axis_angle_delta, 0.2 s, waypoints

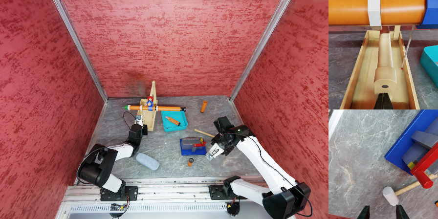R 195 -248 167, 17 2 -99, 76 64 14, 32. L 403 203 117, 94 -7 -34, -6 -100 2, 0. Camera -116 51 888, 64 0 -77, -1 -100 0

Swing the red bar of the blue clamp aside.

right position: 0.0 0.0 0.0; gripper: 3.2
left position: 0.7 -0.1 0.1; rotation: 0.81 -0.27 -0.53 0.6
